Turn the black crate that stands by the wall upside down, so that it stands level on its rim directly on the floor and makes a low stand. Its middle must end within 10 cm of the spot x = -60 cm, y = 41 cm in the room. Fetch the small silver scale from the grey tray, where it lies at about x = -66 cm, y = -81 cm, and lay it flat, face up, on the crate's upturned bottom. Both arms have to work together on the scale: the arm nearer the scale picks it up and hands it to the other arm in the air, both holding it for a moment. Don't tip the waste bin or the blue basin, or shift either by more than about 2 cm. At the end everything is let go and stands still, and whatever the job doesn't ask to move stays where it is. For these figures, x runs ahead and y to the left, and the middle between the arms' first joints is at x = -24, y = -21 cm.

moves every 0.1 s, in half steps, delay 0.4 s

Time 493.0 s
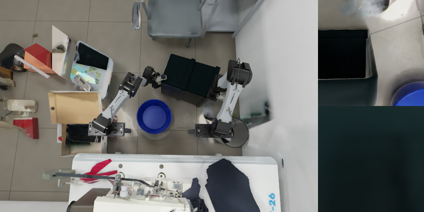C581 R508839358572568510515499401076 L597812320509599494464498407000

L496522542506498504500
L496520532506498504500
L496522518
R504496498502502498500 L496522510
R510492500502504496500 L498520512
R514488500502504496500 L502514514
R518486500 L504512516504500500500
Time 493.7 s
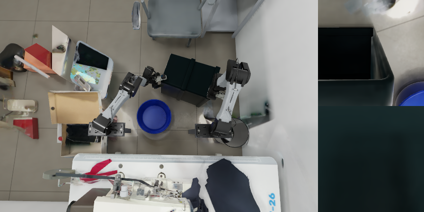C581 R508839358572568510515499401076 L597815324509600496465499406000

R518486500 L504510512
R518486500 L506510508
R518486500502504496500 L506510504
R518486500502504496500 L508510502
R518486500 L508510502
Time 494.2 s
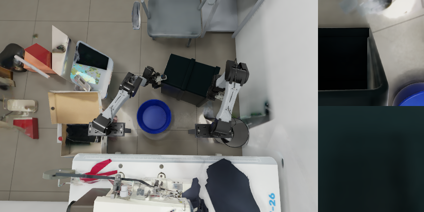C581 R508839358572568510515499401076 L597818323508600494465497406000

R516486500 L506510502
R516486500502504496500 L504510504
R516486500 L504510504
R516486500 L504510504
R516486500 L504510504
